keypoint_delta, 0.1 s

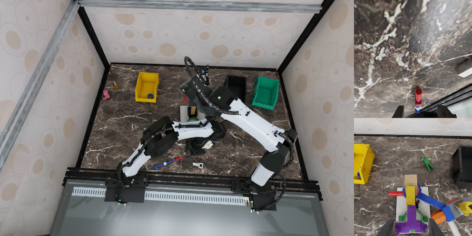R 90 676 472, -1 69 73, 100 2 0, 36. L 56 928 292, -36 92 -16, 34 -3 -94, 37. Camera 978, 0 89 47, 100 0 0

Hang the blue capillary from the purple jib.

R500500500496500500505500500 L493498496483491491478489499
